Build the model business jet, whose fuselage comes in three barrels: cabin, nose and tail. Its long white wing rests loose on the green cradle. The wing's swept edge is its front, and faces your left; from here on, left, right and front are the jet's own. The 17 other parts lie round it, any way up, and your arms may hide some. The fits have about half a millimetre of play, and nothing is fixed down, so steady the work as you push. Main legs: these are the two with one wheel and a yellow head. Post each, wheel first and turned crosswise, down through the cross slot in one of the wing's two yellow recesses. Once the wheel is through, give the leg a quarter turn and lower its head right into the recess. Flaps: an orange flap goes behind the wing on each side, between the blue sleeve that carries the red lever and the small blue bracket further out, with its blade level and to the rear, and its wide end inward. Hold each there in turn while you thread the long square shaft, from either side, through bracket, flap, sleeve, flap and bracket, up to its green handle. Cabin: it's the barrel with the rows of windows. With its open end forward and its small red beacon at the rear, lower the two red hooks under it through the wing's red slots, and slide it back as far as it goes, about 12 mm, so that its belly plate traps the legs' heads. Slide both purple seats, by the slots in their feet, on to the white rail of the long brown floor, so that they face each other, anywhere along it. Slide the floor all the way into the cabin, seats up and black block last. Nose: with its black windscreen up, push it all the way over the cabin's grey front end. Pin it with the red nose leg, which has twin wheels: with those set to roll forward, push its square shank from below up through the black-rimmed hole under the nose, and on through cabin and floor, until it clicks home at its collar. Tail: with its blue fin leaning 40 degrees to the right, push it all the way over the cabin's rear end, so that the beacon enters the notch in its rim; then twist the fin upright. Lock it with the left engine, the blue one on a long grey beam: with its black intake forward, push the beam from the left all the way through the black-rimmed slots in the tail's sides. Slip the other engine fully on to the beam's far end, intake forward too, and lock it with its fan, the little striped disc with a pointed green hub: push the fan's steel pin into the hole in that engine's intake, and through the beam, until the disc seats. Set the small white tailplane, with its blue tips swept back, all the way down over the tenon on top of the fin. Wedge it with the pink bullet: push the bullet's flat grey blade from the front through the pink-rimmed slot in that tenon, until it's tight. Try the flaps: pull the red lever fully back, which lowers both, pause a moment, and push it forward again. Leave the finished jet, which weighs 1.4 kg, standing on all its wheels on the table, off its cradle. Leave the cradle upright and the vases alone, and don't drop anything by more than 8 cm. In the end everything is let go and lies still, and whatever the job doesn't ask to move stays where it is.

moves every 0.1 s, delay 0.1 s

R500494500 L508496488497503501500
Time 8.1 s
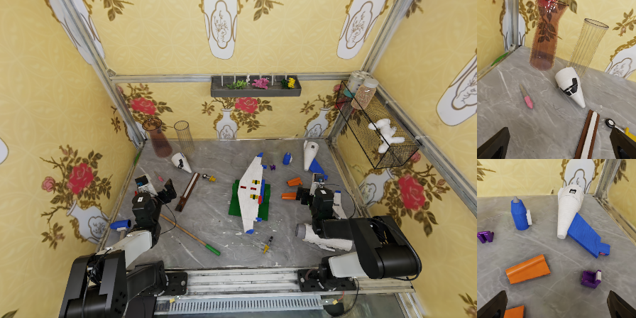C550 R584690367514538591599496487094 L419676360486525596595477520094

R499488500 L516493475495505502500
R498481501 L521489465493507504500
R499481503 L525495460490509505500
R500486504 L525511459483509506500
R500493503 L525518459480508506500
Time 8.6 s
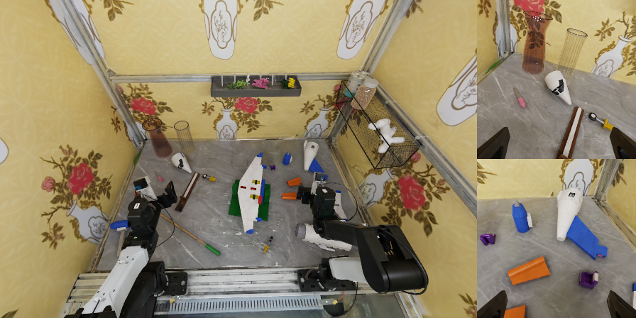C550 R584687366514538591599496487094 L426668349493524597597479512094

R500495502 L526514460481508507500
R499492503 L525509461483507507500
R500491504 L523508460483506508500
R500490504 L521508461484505508460
R499491504 L520507462485503508460
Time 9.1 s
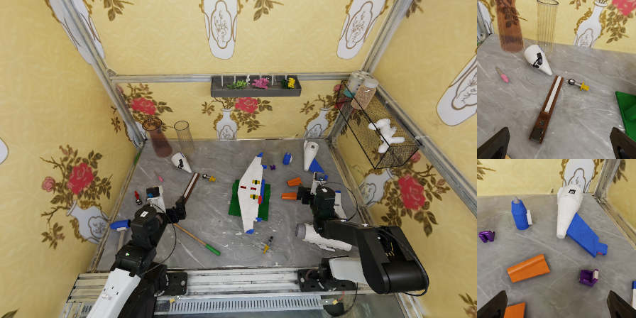C550 R584687366514539591599496487094 L442668335508540591599486497075

R500495502 L518506463487502507460
L505505475491497506477
L503504478492495506486
L506505479492495506500
L520502473491500506500
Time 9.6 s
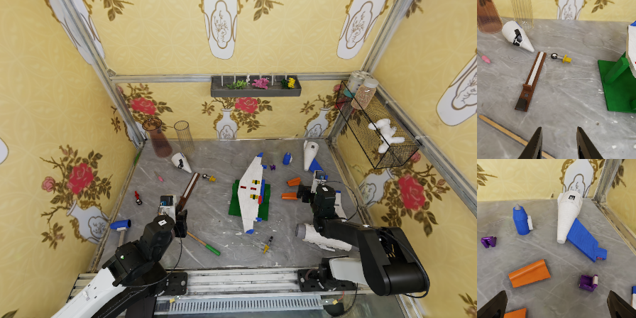C550 R584686367514538591599496487094 L453670323515553583599492487032

L508499483495497504500
L506500486496495504500
L509501485496495504500
L524501479494501504500
L528503480493502504500
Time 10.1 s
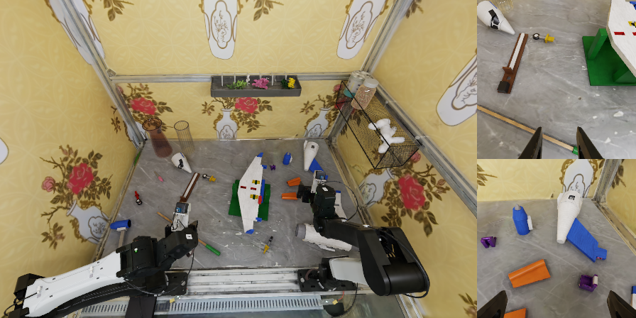C550 R584686367514538591599496487094 L465672313519563575598497479032

L527504482494501503500
L528504483494502503500
L532505483494503503500
L535507484493504503500
L537508483492505502500
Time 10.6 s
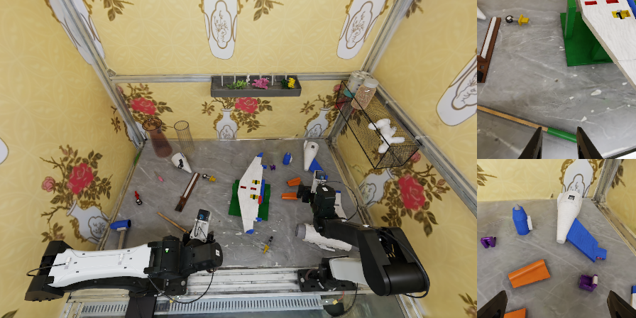C550 R584686367514538591599496487094 L478676307517571568596503473032

L541510484491506501500
L542509484491507500500
L544511485491508500500
L545513486491508501500
L545514487491509502500
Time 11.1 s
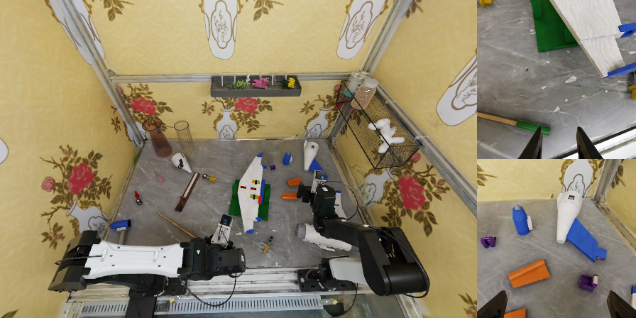C550 R584686367514538591599496487094 L493683302519579558594503466032

L545514488492509502500
L545514489492510502500
L545515490492510502500
L542515491493509502500
L531510493495508502500
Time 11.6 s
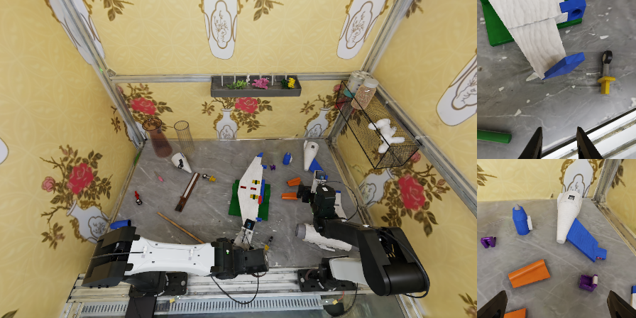C550 R584686367514538591599496487094 L510690298521586547590502457032

L526509494496507502500
L522507495496506502500
L522507497496505502500
L518507498497505502500
L514506499498504502500
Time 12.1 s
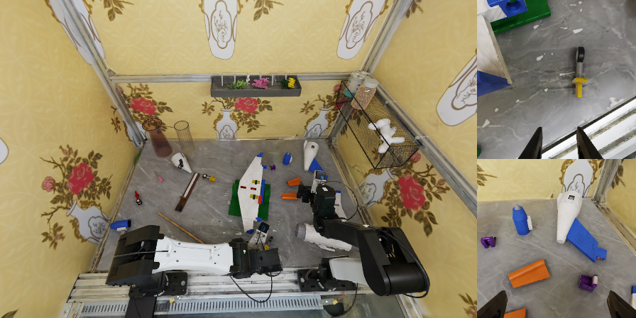C550 R584686367514538591599496487094 L519694296523588541587500451032

L511505500498503502500
L510504501498503502500
L510504501498503502500
L510504501499502502500
L509505501499502502500
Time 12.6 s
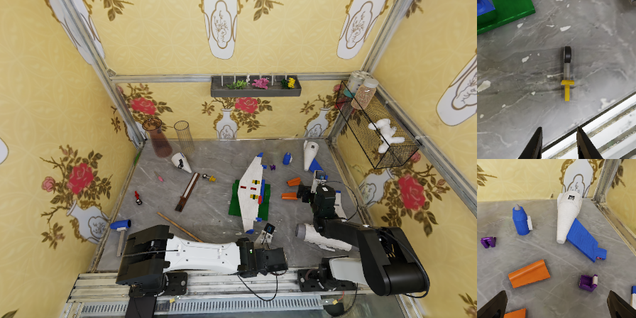C550 R584686367514538591599496487094 L523696296523590538586499449032

L506503502
L503502502
L502500502
L502500502
L502500503
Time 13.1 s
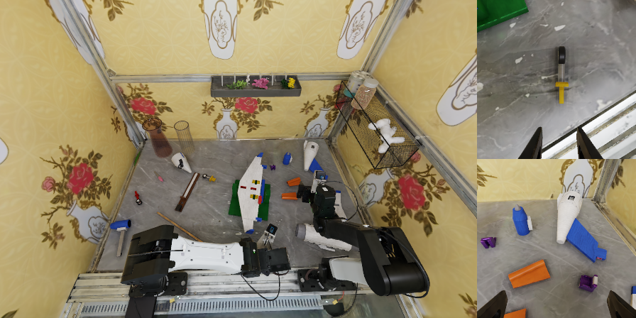C550 R584686367514538591599496487094 L525696296523590537585499448032

L501501502
L499501502
L498501500
L497501500
L498501500
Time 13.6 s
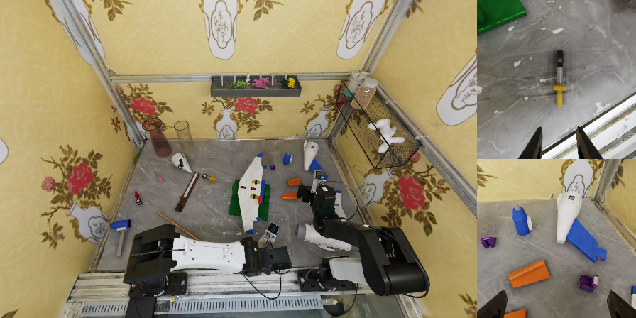C550 R584686367514538591599496487094 L525696296523590537585500447032

L498501500
hold
hold
hold
L503511504
L506519507
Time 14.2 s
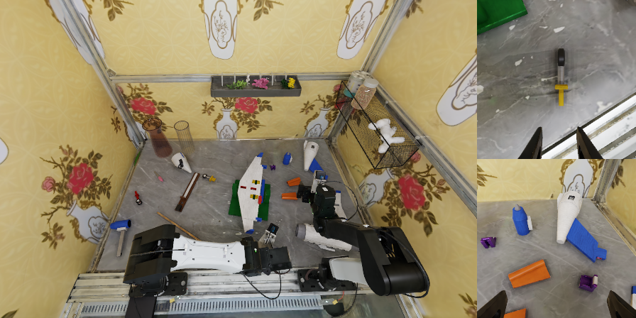C550 R584686367514538591599496487094 L525697296522590537585501447032

L507522508
L508521508
L507517506
L506516505
L504515504
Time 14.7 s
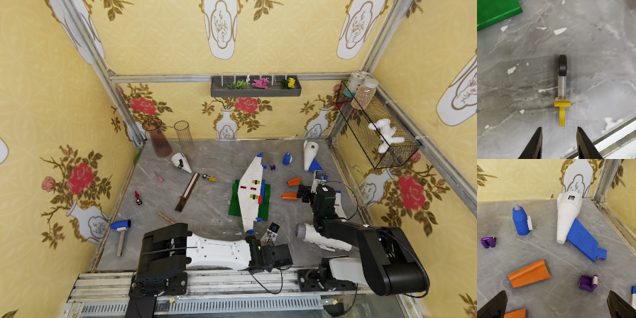C550 R584686367514538591599496487094 L527704300521590537585501448032

L503514503
L503513503
L502513503
L502513503
L500512502
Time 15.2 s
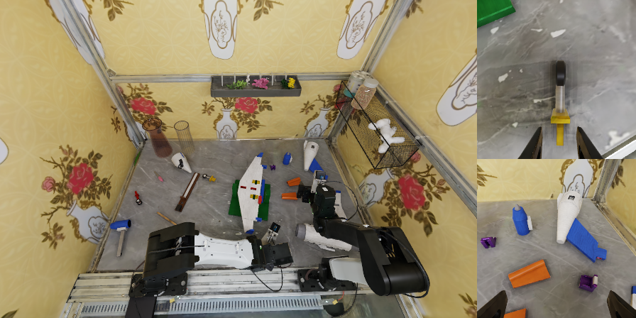C550 R584686367514538591599496487094 L529707301522590537585501448032

L500509501
L499507500
L499505500
L498505500
L498505500499500500467
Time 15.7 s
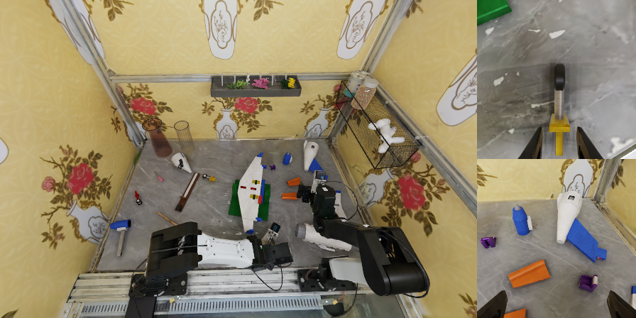C550 R584686367514538591599496487094 L529708301522590537585501447032

L498505499499500500467
L498504499499500500487
L497504499500501501495
L497504499500501501495
L496504499499500501495
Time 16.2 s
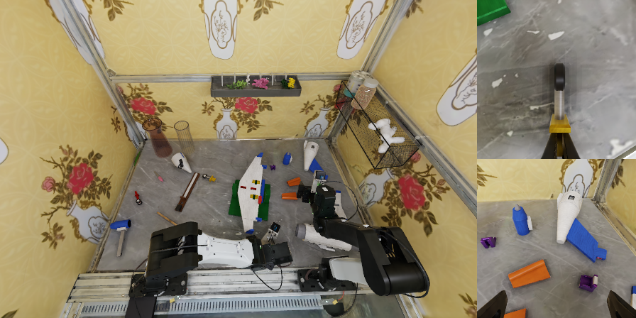C550 R584686367514538591599496487094 L530709302524590537585500447005

L496504498
L495504498
L495504498
L495504498
L495504498
L495504498
L495504498
L495504498
L495504498
L495504498
L495504498
L495504498
L495504498
R492489493501492499460 L495491498
R484479486502484498460 L495479498
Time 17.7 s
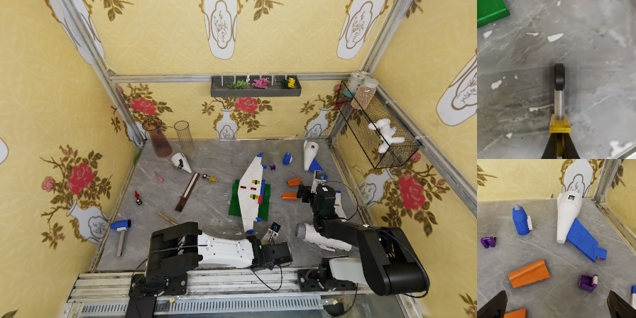C550 R584686367514538591599496487076 L530709302524590538585499447005

R476469479503478497460 L492472495502507504495
R472468477502474496480 L491465492505513504495
R470478475499472495489 L492463490508519503495
R469487474496471495500 L493465490510523502495
R467486474496470495500 L491471489512525503495
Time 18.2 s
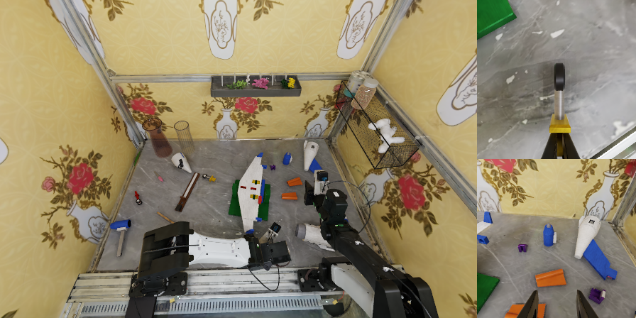C550 R576672359489529595599494514036 L526703300523590537577506436005

R465481475497469495500 L490474490514526504495
R465476475499469495500 L492471490514526502495
R465474474501469495500 L494466490513526499495
R467478474501470496500 L495457486509525494495
R468480474501471496500 L494450481505524491495
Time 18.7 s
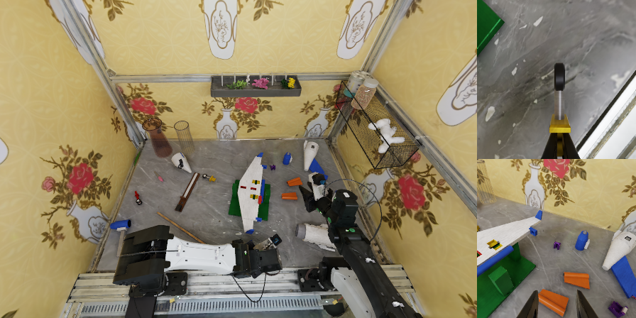C550 R565664350459530586588489545036 L519698295528588537552518417005

R474483478501476497500 L496454482502520490495
R473480476502476497500 L492459485500517491495
R473478474503474497500 L485466489499514493495
R470475471504472497500 L480468491499514494495
R468475469504470497500 L479466491499514494495
